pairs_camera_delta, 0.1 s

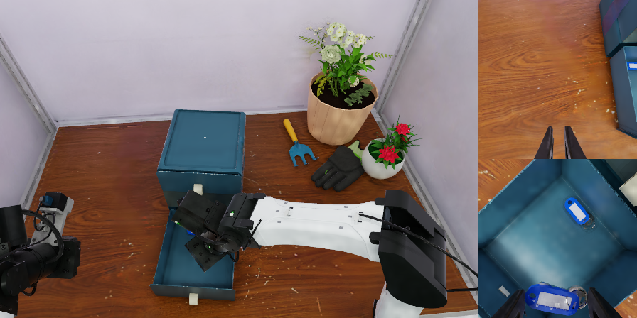R -71 199 723, -29 38 88, 73 -51 46, 55. L -333 176 645, 3 3 100, 100 6 -3, 13. Camera 776, 0 -65 -76

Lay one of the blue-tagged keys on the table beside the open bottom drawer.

R: position x=+2 y=-1 z=-1 rotation rx=+0.0 ry=-0.1 rz=+0.5 grip=-41 | L: grip=-1
